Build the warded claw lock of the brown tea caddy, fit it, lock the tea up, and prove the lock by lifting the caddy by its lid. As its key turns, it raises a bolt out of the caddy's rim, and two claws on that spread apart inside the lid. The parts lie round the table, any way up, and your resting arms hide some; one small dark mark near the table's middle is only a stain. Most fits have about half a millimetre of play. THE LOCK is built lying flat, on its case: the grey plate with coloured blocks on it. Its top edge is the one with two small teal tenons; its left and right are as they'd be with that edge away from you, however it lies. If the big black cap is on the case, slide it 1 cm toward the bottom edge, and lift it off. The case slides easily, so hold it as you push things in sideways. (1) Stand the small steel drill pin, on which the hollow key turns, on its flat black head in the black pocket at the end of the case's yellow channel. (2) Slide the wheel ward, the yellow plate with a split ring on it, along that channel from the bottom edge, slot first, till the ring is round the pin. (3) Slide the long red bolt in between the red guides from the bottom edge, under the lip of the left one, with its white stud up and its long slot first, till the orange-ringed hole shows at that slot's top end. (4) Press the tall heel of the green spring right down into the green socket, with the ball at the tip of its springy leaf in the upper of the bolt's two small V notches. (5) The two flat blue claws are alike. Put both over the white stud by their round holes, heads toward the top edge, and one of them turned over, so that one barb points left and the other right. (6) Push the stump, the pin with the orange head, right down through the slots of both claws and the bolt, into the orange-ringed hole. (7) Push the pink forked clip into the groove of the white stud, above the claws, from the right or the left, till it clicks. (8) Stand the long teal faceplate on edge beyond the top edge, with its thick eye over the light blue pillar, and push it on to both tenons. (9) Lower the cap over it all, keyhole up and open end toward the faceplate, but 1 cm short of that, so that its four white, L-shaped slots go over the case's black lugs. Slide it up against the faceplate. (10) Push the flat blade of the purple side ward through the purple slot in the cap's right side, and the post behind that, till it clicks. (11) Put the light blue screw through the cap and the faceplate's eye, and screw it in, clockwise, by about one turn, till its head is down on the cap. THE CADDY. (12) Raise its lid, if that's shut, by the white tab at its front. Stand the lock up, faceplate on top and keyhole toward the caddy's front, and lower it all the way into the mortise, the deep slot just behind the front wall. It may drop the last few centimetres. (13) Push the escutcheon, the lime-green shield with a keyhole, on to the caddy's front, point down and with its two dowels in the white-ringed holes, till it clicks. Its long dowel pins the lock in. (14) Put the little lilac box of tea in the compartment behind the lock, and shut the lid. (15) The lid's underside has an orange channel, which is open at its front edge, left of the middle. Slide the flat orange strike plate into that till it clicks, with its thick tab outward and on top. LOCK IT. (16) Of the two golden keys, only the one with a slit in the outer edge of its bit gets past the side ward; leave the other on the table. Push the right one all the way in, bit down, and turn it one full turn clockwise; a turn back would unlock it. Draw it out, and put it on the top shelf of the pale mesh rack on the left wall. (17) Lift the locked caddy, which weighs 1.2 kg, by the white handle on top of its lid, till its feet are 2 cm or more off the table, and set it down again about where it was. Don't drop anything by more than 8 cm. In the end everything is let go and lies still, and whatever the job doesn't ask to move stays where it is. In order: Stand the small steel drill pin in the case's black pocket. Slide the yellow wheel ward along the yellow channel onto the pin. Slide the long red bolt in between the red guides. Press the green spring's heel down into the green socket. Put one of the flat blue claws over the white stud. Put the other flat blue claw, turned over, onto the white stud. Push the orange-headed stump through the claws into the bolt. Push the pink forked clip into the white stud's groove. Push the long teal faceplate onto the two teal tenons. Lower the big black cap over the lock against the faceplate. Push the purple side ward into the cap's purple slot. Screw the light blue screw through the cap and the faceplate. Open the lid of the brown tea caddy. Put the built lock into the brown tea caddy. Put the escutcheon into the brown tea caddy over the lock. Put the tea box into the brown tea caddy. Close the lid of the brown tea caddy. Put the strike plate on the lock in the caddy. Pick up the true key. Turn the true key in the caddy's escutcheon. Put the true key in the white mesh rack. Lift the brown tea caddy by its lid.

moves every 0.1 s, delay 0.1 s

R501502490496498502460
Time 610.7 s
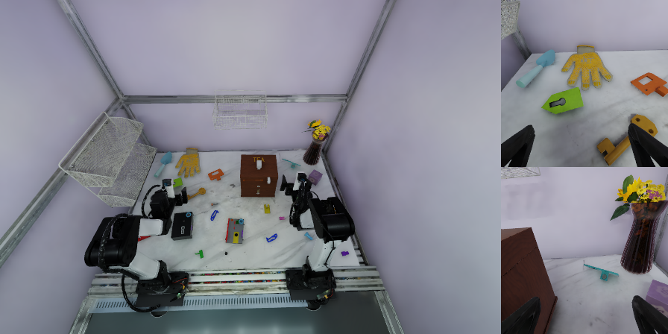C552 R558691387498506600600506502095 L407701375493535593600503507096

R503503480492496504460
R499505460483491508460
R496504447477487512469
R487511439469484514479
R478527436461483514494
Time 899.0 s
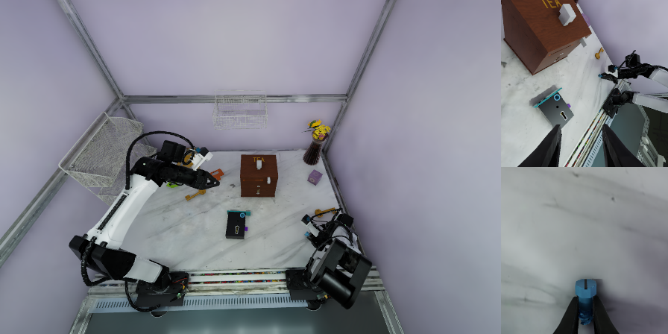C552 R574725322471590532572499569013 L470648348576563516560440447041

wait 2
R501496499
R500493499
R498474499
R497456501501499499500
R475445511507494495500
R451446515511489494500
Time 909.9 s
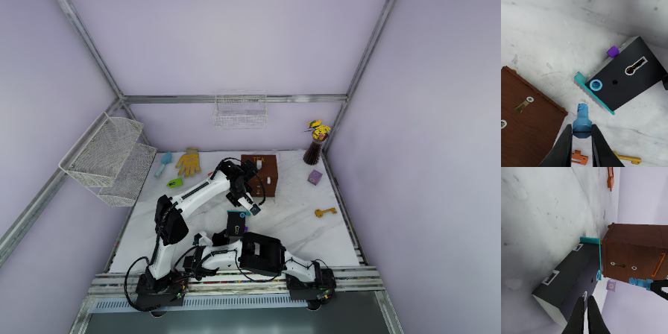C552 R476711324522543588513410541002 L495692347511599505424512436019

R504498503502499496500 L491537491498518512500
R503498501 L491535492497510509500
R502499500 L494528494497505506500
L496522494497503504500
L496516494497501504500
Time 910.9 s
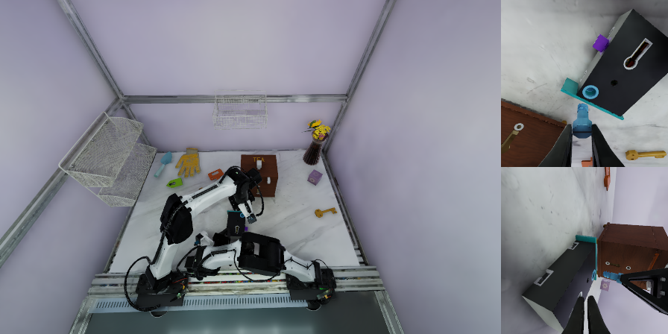C552 R477710325523539589508408538002 L494703346502600504412504453019

L497506494497500503500
L498503496
L497501496
L498499497
L498498498
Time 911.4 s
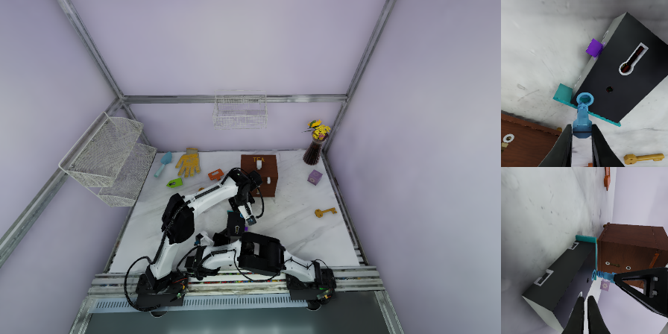C552 R477710325523539589508408538002 L493705345500600502411501454019

L499498499
hold
hold
L501498501
L501498501
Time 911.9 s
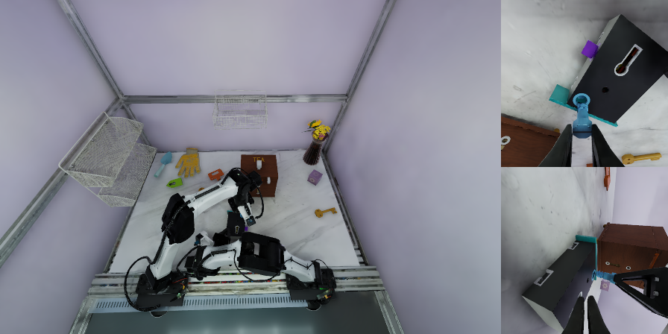C552 R477711325523539589508408539002 L493705344499600501411499454019

L502498501
L502499501
L502498501
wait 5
R500502498 L500501499
R500506495 L501502498500499499500
R501509495 L501503497
R501511496 L501503496
R501513496 L501503496
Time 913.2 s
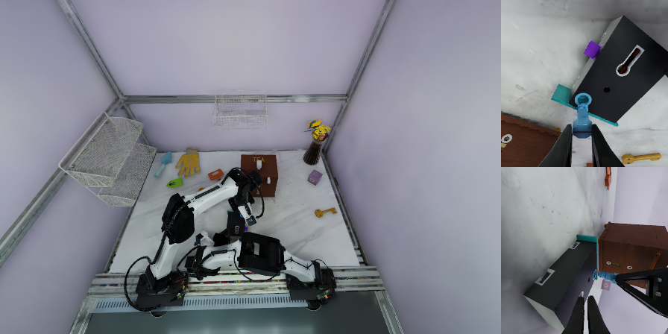C552 R477711324523540589509408539002 L493705344499600501412500453019

R500515496 L501502496
R501517496 L501501498
R501518496499500500500
R501520495497501501500
R500521494496501501500
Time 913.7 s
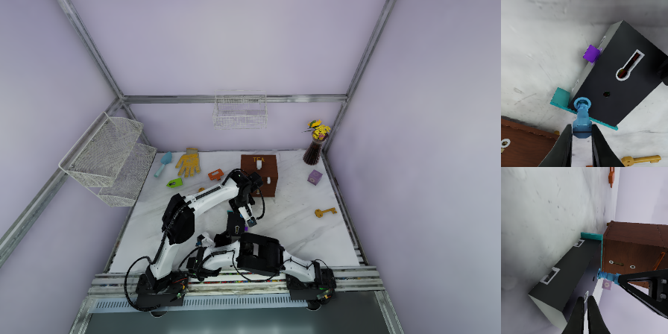C552 R478713324524540588508409540002 L493706343499600501412499453019

R501522493495501501500
R501522493495501500500
R502524493495502500500 L500497500
R503526492494502500500 L500495500
R503529491493502500500 L500496500
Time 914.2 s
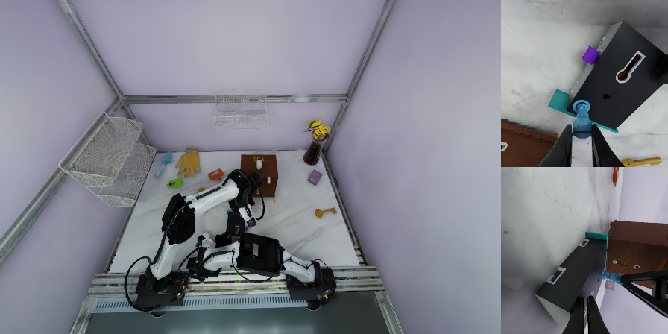C552 R478715324524542588509409541002 L493707343499600501412499453019

R504531490492503500500 L501496500
R504532490492503500500 L500496500
R504532490492503500500 L500498500
R504532490492503500500
R504532490492503500500
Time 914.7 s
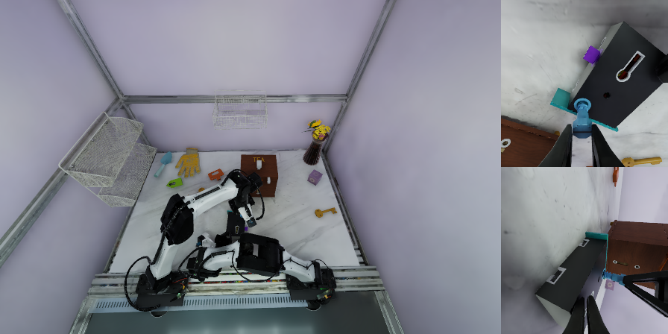C552 R478715324524542588509409541002 L493706343500600501412501453019

R504532490492503500500
R504532490492503500500
R504532490492503500500
R504532490492503500500
R504532490492503500500
R504532490492503500500 L500500500500489500500
R504532490492503500500 L499501501500478500500
R504532490492503500500 L499502501500469500500
R504532490492503500500 L499503501500465500500
R504532490492503500500 L499504501500462500500
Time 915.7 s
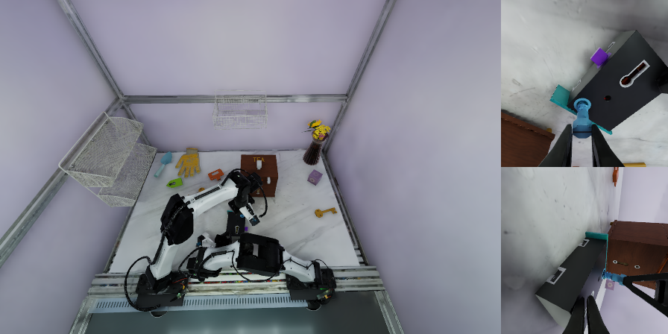C552 R478715324524542588510409541002 L494706343500600501423501437019

R504532490492503499500 L499505502500461500500
R504532490492503499500 L500505503500461499500
R504532490492503499500 L500505503501460499500
R504532490491503499500 L500506503500460499500
R504532490491503499500 L500506503500460500500
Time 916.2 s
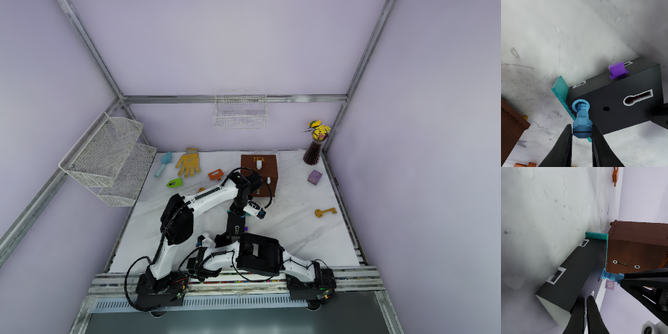C552 R478715324524542588510409541001 L494707343500600501463501407019

R504532490491503499500 L500508503500460500500
R504532490491503499500 L500509503500460500500
R504532490491503499500 L500510503500460500500
R504532490491503500500 L500512503500460500500
R504532490491503499500 L500513503499460500500
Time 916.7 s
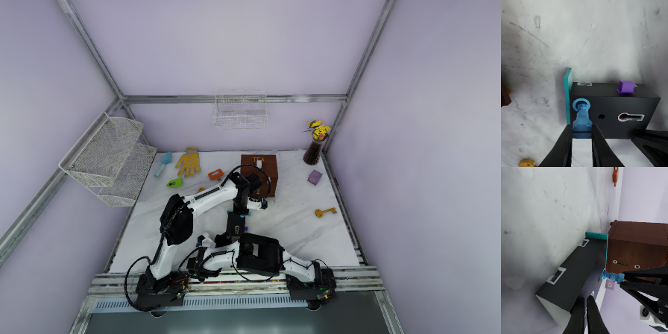C552 R478715324524542588510409541001 L494707344499600502510502400019

R504532490491503499500 L501515502499460500500
R504532490491503499500 L501516502499460499500
R504532490491503500500 L501518502499460499500
R504532490491503499500 L502519502499460500500
R504532490491503499500 L502521502498459500500
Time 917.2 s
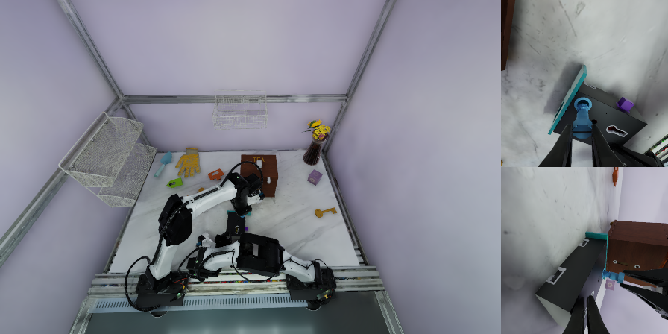C552 R478715324524542588510409541001 L493707344500600502554502416019

R504532490491503499500 L502521502498470500500
R504532490491503499500 L502520502498481501500
R504532490491503499500 L502521501498490501500
R504532490491503499500 L502521501498495501500
R504532490491503499500 L500519502498498502500
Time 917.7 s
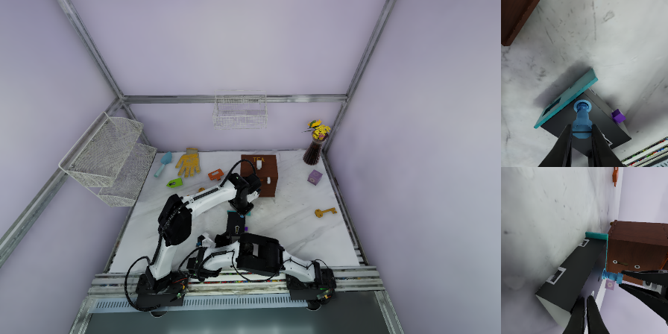C552 R478715324524542588510409541001 L494708345502600502573500432019

R504532490491503500500 L500516502498499503500
R504532490491503499500 L499515501498500503500
R504532490491503499500 L499512501
R504532490491503499500 L499504501
R504532490491503500500
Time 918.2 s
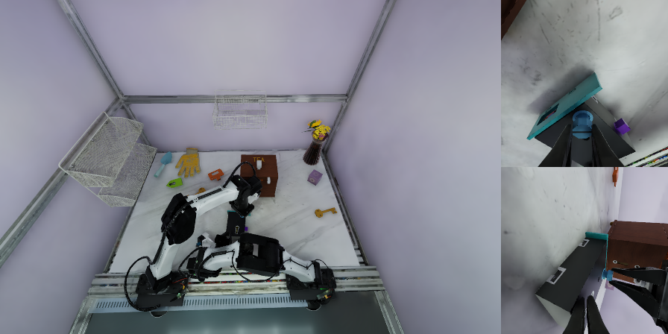C552 R478715324524542588510409541001 L494712345500600501574501433019

R504532490491503500500
R504532490491503499500 L499500500500518501490
R504532490491503500500 L499500500500536501490
R504532490491503500500 L499501500500550501490
R504532490491503500500 L499501499500557502490
R504532490491503500500 L500501499500561502490
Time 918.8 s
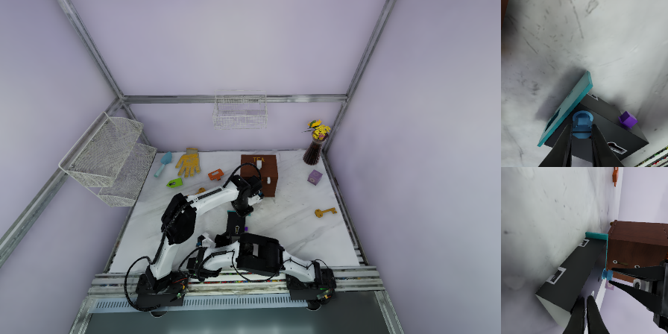C552 R478715324524542588510409541001 L494712345500600501550501414019

R504532490491503499500 L500501499500563502490
R504532490491503499500 L499501500501564501490
R504532490491503500500 L499501500500564501490
R504532490491503500500 L499501500501565501490
R504532490491503500500 L499501499501565501490
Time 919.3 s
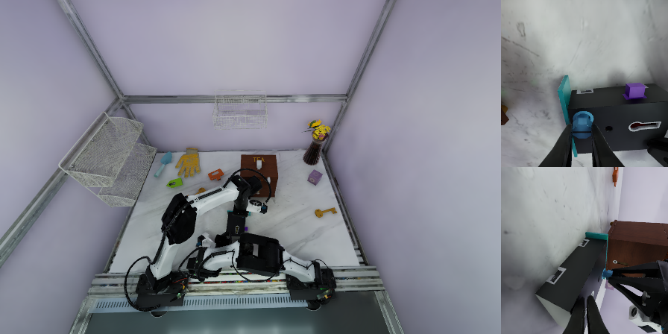C552 R478715324524542588510409541001 L494712344500600501480501402019

R504532490491503500500 L499501499501565501490
R504532490491503500500 L499501500501565501490
R504532490491503499500 L499501500501565501490
R504532490491503499500 L499501500501565501490
R504532490491503500500 L500501500501547501490
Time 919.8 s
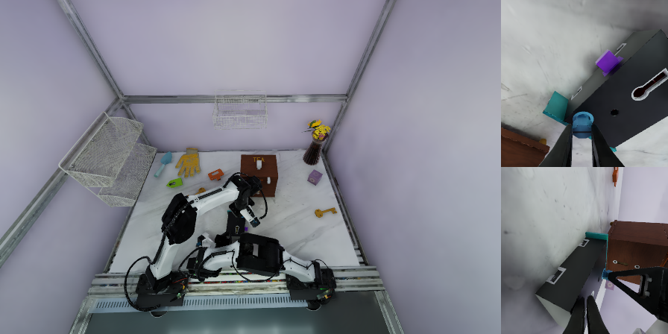C552 R478715324524542588510409541001 L494713343500600501418501443019

R504532490491503500500 L500501500501530500490
R504532490491503499500 L500500500501516500514
R504532490491503500500 L500500501500508500511
R504532490491503500500 L499500500500505500508
R504532490491503499500 L499500500500503500500
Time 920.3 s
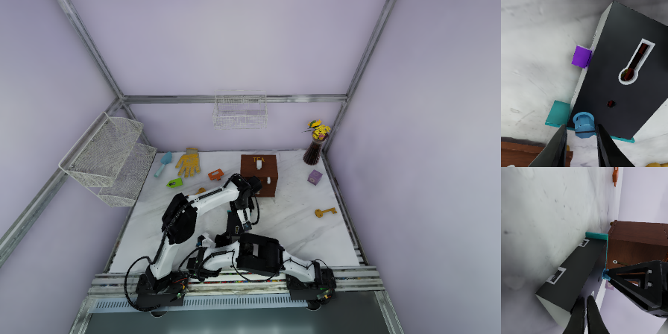C552 R478715324524542588510409541001 L493713343500600501404500471030

R504532490491503499500
R504532490491503500500
R504532490491503499500 L499499500500478499500
R504532490491503499500 L499499500500456499500
R504532490491503500500 L500498500500437499500
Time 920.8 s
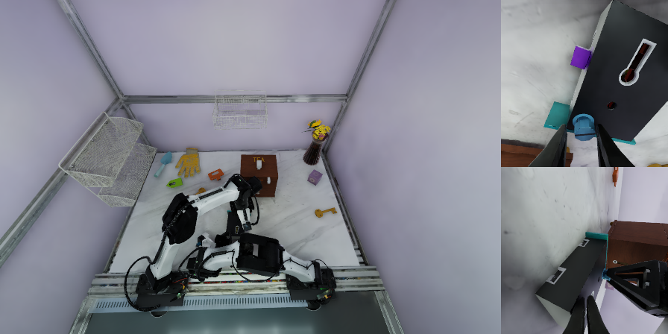C552 R478715324524542588510409541001 L493714343500600501406500466030

R504532490491503500500 L501497501500428499500
R504532490491503499500 L501497501501423498500
R504532490491503499500 L501496501501421498500
R504532490491503499500 L500497501501420499500
R504532490491503499500 L500496502501419499500
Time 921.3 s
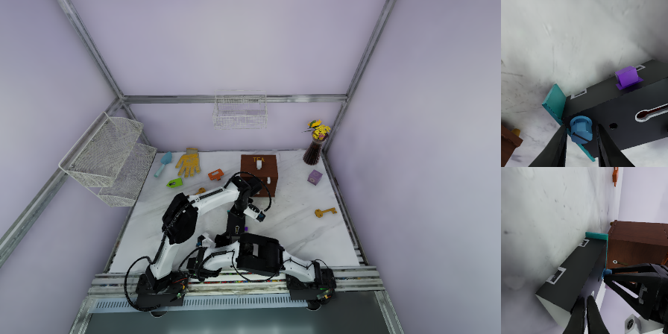C552 R478715324524542588510409541001 L494714343499600500461500408030

R504532490491503500500 L500496502501419499500
R504532490491503500500 L500496502501419499500
R504532490491503499500 L500496501501419499500
R504532490491503500500 L500496501501418499500
R504532490491503499500 L500496502501440499500
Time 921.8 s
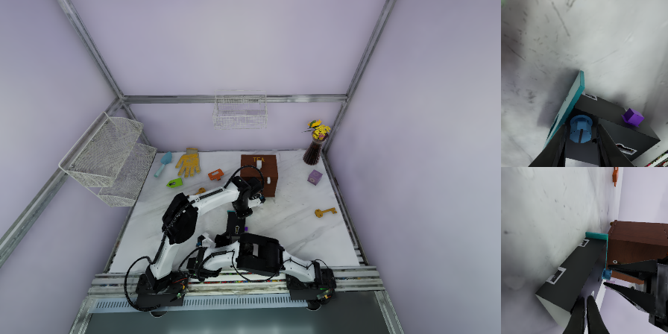C552 R478715324524542588510409541001 L494714344499600500551500414030

R504532490491503499500 L500496502501462499500
R504532490491503500500 L500496502501479499492
R504532490491503499500 L501496501501488500492
R504532490491503500500 L500496501501493500484
R504532490491503500500 L500496502501495500486
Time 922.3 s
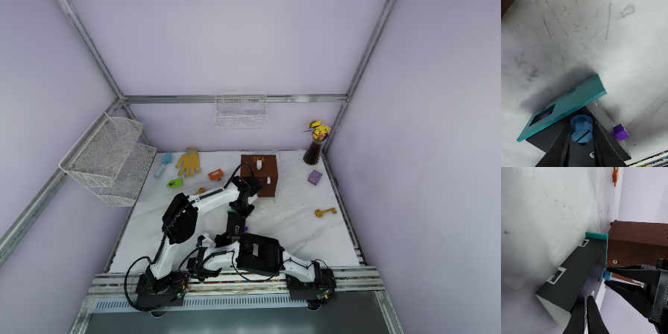C552 R478715324524542588510409541001 L494714344499600499581500441020

R504532490491503500500 L500496502501497500487
R504532490491503499500 L501496501501499500492
R504532490491503499500 L501497501501500500492
R504532490491503500500 L501497501501520500492
R504532490491503500500 L500497502501539500490
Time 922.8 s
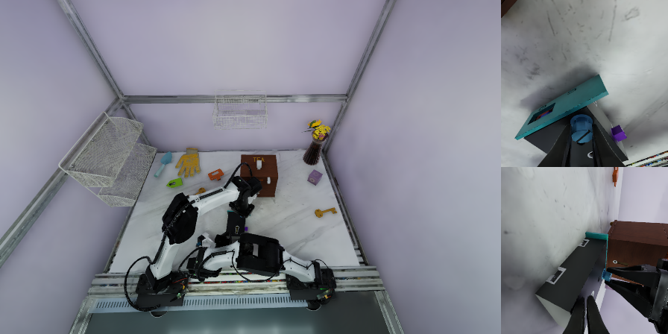C552 R478715324524542588510409541001 L494714344499600499582500443020

R504532490491503500500 L500498502501554500490
R504532490491503499500 L501498501501562500490
R504532490491503499500 L501498501501566500490
R504532490491503500500 L501499501501568500490
R504532490491503500500 L501499501501570500490
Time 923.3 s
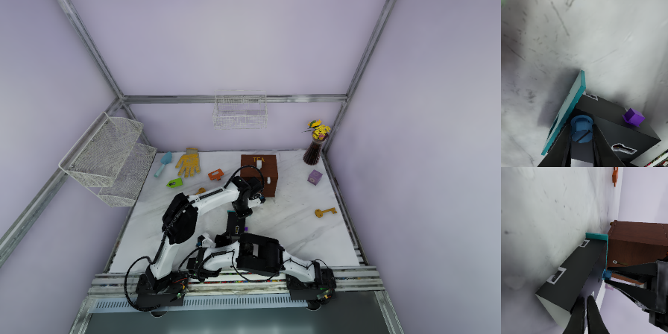C552 R478715323524542588509409541001 L494714344499600500528500404020

R504532490491503500500 L501499501501570500490
R504532491491503500500 L501499501501570500490
R504532491491503500500 L501500501501570500490
R504532491491503500500 L501500501501571500490
R504532491491503500500 L501500500501571500490
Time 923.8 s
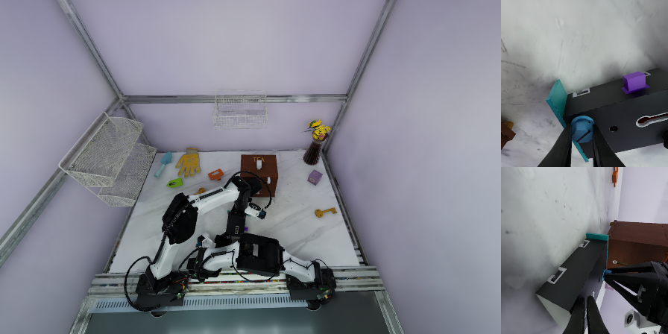C552 R478715323523542588509409541001 L493714344499600501457500410020

R504532491491503500500 L501500500501571500490
R505532491491503500500 L501500500501570500490
R505532491491503500500 L501500500500552500490
R505533490491503500500 L501500500500533499490
R504532490491503500500 L501500499500519499490
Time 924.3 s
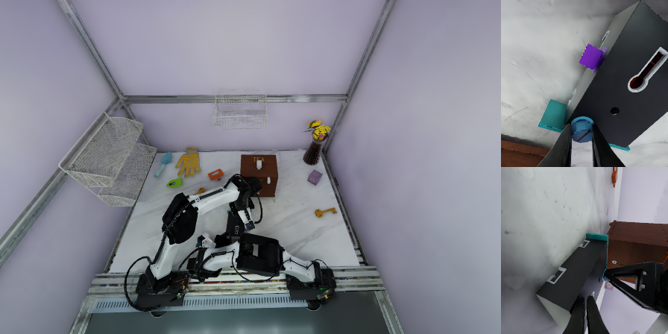C552 R478715323523541588509409540001 L493714343499600502408500461020

R504532490491503500500 L501500499500511499490
R504532490491503500500 L501500499500507499490
R504533490491503500500 L501500499500505499490
R504532490491503500500 L501500499500503499490
R504532490491503500500
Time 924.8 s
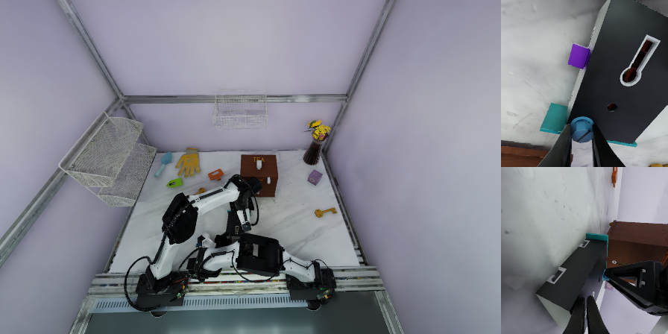C552 R478715323523541588509409540001 L493715344500600502404500473020

R504532491491503500500
R504532490491503500500
R504532490491503500500 L500498499
R504532490491503500500 L500498499
R504532490491503500500 L500498499
R504532490491503500500 L500498499
R504532490491503500500 L500498499
R504532490491503500500 L500498499
R504532490491503500500 L500498499
R504532490491503500500 L500498499
R504532490491503500500 L500498499
R504532490491503500500 L500498499
R504532490491503500500 L499498500
R504532490491503500500 L499498499
R504532490491503500500 L500498500
R504532490491503500500 L500498500
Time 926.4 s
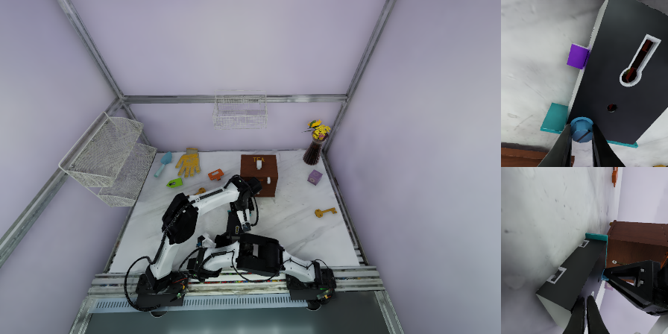C552 R478715323523541588509409540001 L493715343500600502403501474020

R504532491491503500500 L499498500
R504532491491503500500 L499498500500500500514
R504532490491503500500 L499498500500500500510
R503532490491503500500 L499499500500500500506
R504532490491503500500 L499503501
R504532491491503500500 L499507501
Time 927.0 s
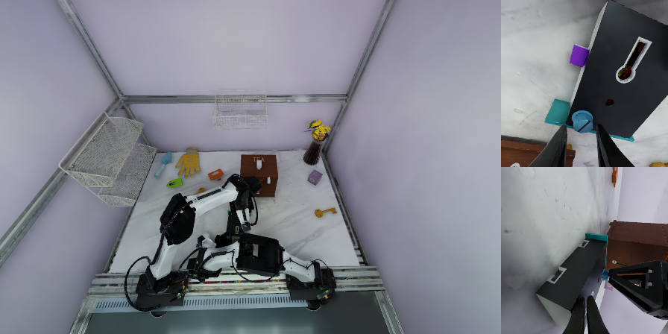C552 R478715323523541588509409540001 L493712343502600502403502474029

R504532490491503500500 L499508501
R504532490491503500500 L499508501
R504532490491503500500 L499507501499479502500
R504532491491503500500 L499506500498458501500
R504532490491503500500 L498506500498441501500
R504532490491503500500 L499506501498432501500
R504532491491503500500 L499506501498428501500
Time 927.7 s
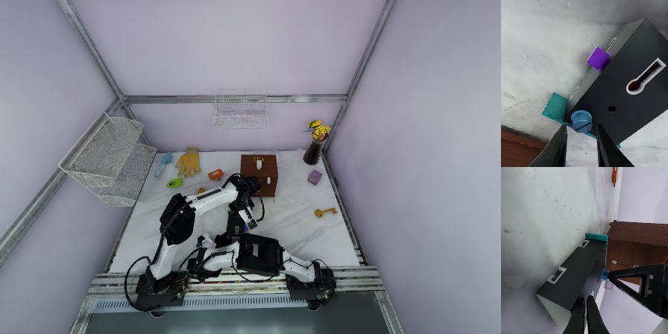C552 R478715323523541588509409540001 L493712343501600502424502435029

R504532490491503500500 L500506501499426501500
R504532490491503500500 L501506502499425500500
R504532491491503500500 L501506503500424500500
R504532491491503500500 L501506503500424500500
R504532490491503500500 L501506503500424500500
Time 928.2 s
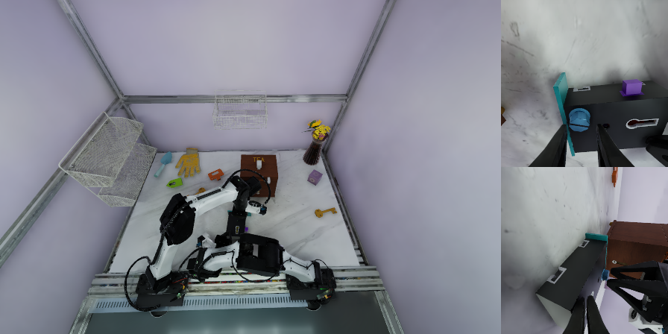C552 R478715323523541588509409540001 L493712343500600501494501400029

R504532490491503500500 L501506503500445500500
R504532491491503500500 L501506503500465501500
R504532491491503500500 L501506503500482501471
R504532490491503500500 L501506503501491501471
R504532490491503500500 L502506504501495501490
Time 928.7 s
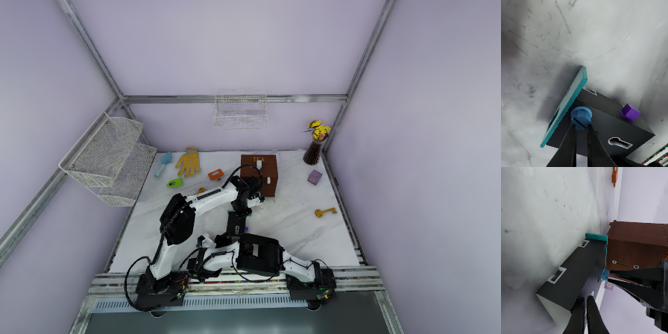C552 R478715323523541588509409540001 L493712343500600500546500411005

R504532490491503500500 L502506504
R504532491491503500500 L502506504
R504532491491503500500 L502503504
R504532490491503500500 L502503503501514500500
R504532490491503500500 L502503503501528500500
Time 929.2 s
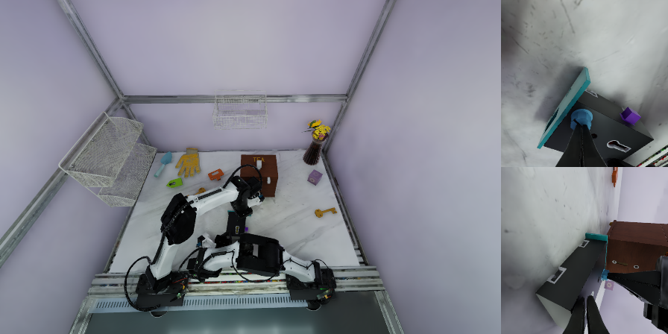C552 R478715323523541588509409540001 L493713344499600500549500413000

R504532490491503500500 L502503502501539500500
R504532491491503500500 L502504502501545500500
R504532491491503500500 L502504502501548500500
R504532490491503500500 L502504502501549500500
R504532490491503500500 L502504501501550501500
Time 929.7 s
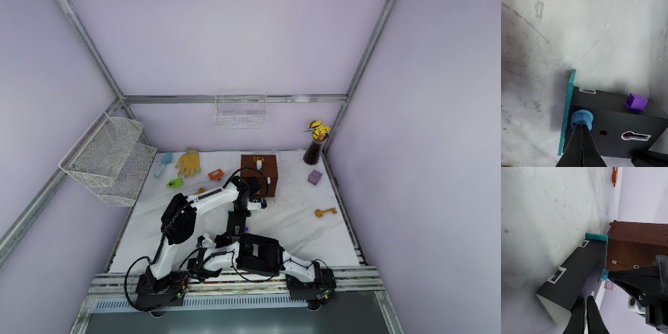C552 R478715323523541588509409540001 L494713344499600501509501400000

R504532490491503500500 L501504501501550501500
R504532490491503500500 L501504500500550501500
R504532490491503500500 L501504500500550501500
R504532490491503500500 L501504500500550501500
R504532490491503500500 L501504500500550501500
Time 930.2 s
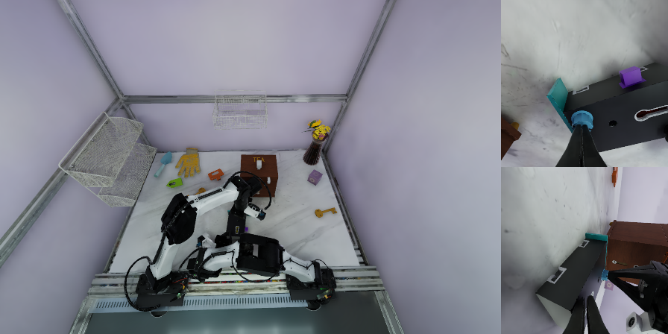C552 R478715323523541588509409540001 L493713344499600502454501411000

R504532490491503500500 L501504500500550500500
R504532491491503500500 L501504499500551501500
R504532490491503500500 L501504499500551501500
R504532490491503500500 L500505498499550501500
R504532491491503500500 L500505498499537501500
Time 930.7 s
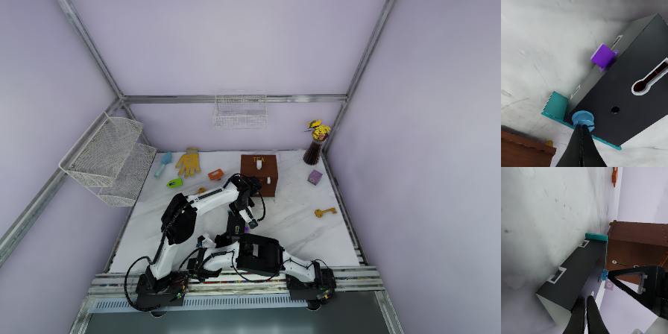C552 R478715323523541588509409540001 L493713344500600503413502450000

R504532491491503500500 L499505498499524501500
R504532490491503500500 L499505497499514501500
R504532490491503500500 L499505497498508501500
R503532490491503500500 L498505497498505501500
R504532490491503500500 L498505497498504501500
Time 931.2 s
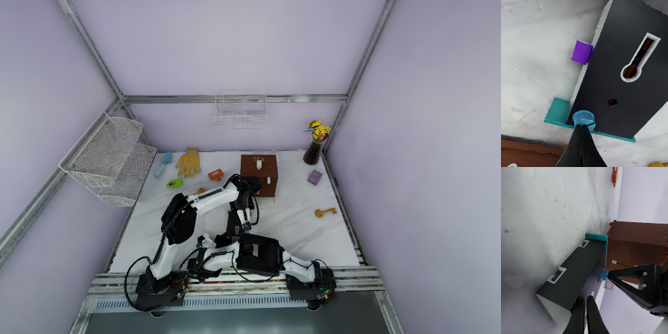C552 R478715323523541588509409540001 L493713344501600503404502472000

R504532490491503500500 L498504497498503501500
R504532490491503500500 L498504497
R504532490491503500500 L498504497
R504532490491503500500 L498504497
R504532490491503500500 L498504497
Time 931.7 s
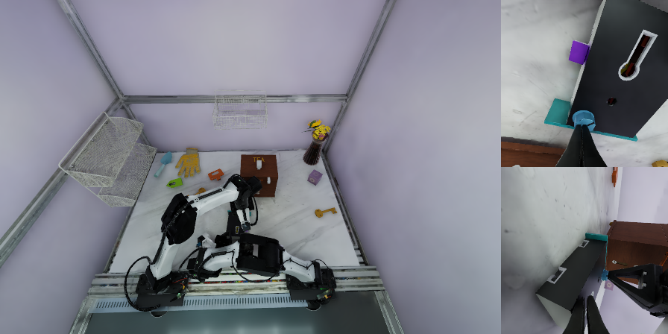C552 R478715323523541588509409540001 L493713344501600503403502476000

R504532490491503500500 L498501497
R504532490491503500500 L498498497
R504532491491503500500 L498498497498499501531
R504532490491503500500 L498499497498499501531
R504532491491503500500 L498499497498499501520
R504532490491503500500 L499497498
R503532490491503500500 L499491499
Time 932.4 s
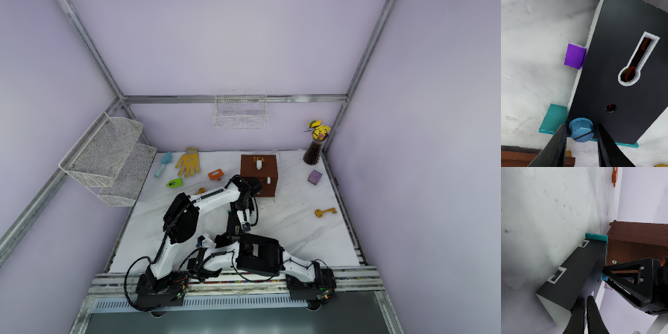C552 R478715323523541588509409540001 L493716343499600501403499476030

R504532490491503500500 L500489499
R504532490491503500500 L500490499500478498500
R504532490491503500500 L500490499501457498500
R504532490491503500500 L501491501502440498500
R504532490491503500500 L501491502502431498500
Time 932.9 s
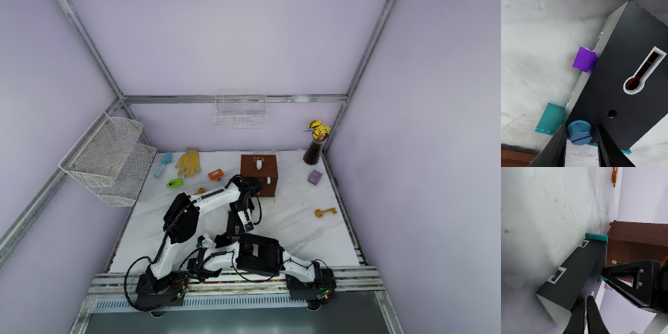C552 R478715323523541588509409540001 L493716343498600499410498456030

R504532490491503500500 L501491503502427498500
R504532490491503500500 L502492503503425498500
R504532490491503500500 L502493503503424498500
R504532491491503500500 L502493504503423498500
R504532491491503500500 L502494504503423498500
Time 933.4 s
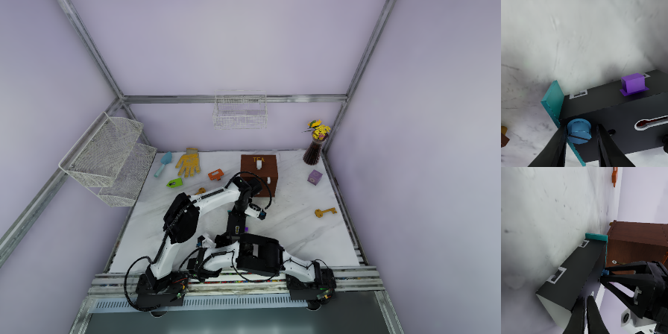C552 R478715323523541588509409540001 L494716343498600499483498402030

R504532491491503500500 L502495504503423498500
R504532490491503500500 L502496504503423498500
R504532490491503500500 L502498504503423498500
R504532490491503500500 L502498504503444498500
R504532491491503500500 L502498504503464498500
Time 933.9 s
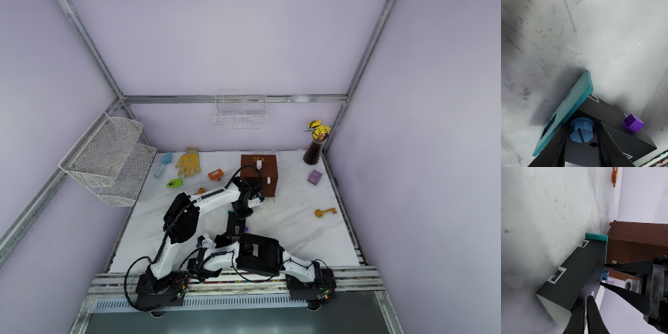C552 R478715323523541588509409540001 L494716344498600498558500419030

R504532491491503500500 L502497504503481498500
R504532490491503500500 L502497504503490498500
R504532490491503500500 L501497504503494499470
R504532491491503500500 L501497504504496499470
R504532491491503500500 L501497504503498499482
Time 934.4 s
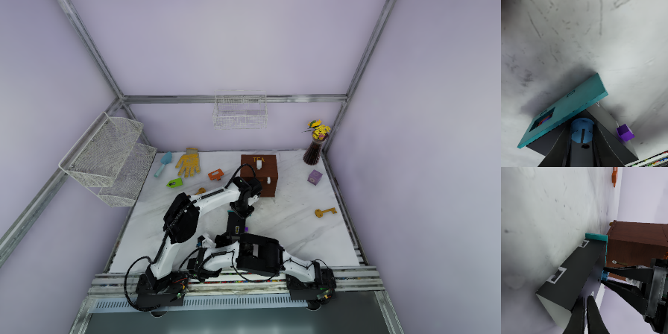C552 R478715323523541588509409540001 L494716344498600498575500434019

R504532490491503500500 L501497504503499499482
R504532490491503500500 L502497503503500499482
R504532490491503500500 L502497503503500499490
R504532490491503500500 L502498504
R504532491491503500500 L502498503
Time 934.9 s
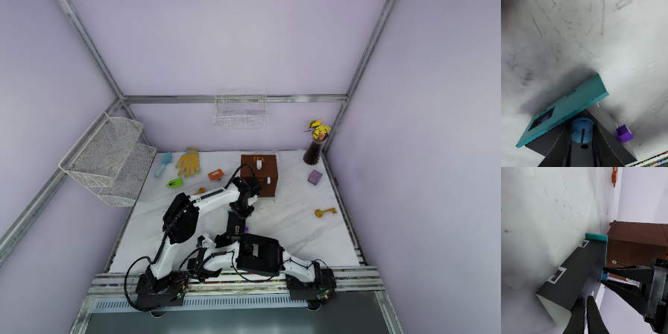C552 R478715323523541588509409540001 L494716344499600498576500435019

R504532491491503500500 L502498503
R504532490491503500500 L501498503
R504532490491503500500 L501498504
R504532490491503500500 L501498504
R504532491491503500500 L501498503
R504532491491503500500 L501498503
